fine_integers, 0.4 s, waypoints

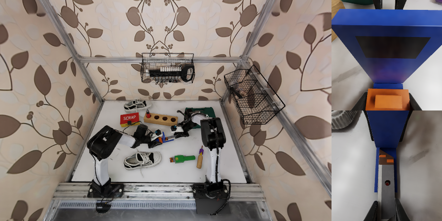R 356 -119 29, -17 64 -75, 96 28 2, 23. L 322 2 16, 21 -79 -58, -97 -26 0, 45. Camera -123 -57 912, 63 1 -77, 1 -100 -1
35575,-11938,2909,-15065,-20112,-5846,2306,32179,183,1592,18937,-14490,9772,4478

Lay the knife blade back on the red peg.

35535,-12025,2462,-15165,-19970,-5936,0,32256,180,1618,19023,-14449,9671,0
